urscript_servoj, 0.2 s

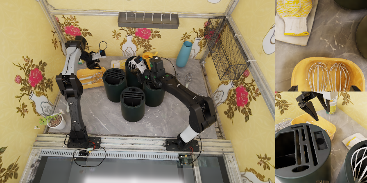R joints 32 91 72 -6 -29 -9, 364 13 263, 42 82 -38, 88 -47 -5, 1. L joints 4 132 138 -82 28 78, 494 260 180, 24 -45 -86, -96 -26 -14, 55. Camera -199 -27 941, 53 1 -85, 3 -100 1
servoj([0.5528, 1.5838, 1.2605, -0.1123, -0.5016, -0.1645]) # right
rq_move(253) # right
servoj([0.0684, 2.3085, 2.4117, -1.4287, 0.4914, 1.3566]) # left
rq_move(97) # left

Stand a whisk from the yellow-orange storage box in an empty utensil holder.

servoj([0.6353, 1.5843, 1.3106, -0.1831, -0.3852, -0.1590]) # right
rq_move(251) # right
servoj([0.1056, 2.3140, 2.3527, -1.4036, 0.3208, 1.4302]) # left
rq_move(93) # left
